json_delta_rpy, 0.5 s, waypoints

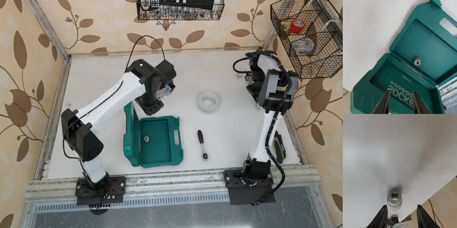R 370 -448 43, -29 -33 -90, 30 -92 24, 38. L 245 94 213, 15 10 -98, -79 -58 -18, 31. Camera -175 31 917, 49 -3 -87, -6 -100 0

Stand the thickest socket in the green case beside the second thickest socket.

{"right": {"position": {"x": -10.6, "y": 4.3, "z": -20.5}, "rotation": {"roll": 1.1, "pitch": 3.8, "yaw": -0.7}, "grip": 0.39}, "left": {"position": {"x": 28.7, "y": 46.2, "z": 53.6}, "rotation": {"roll": -6.1, "pitch": -9.7, "yaw": 15.4}}}
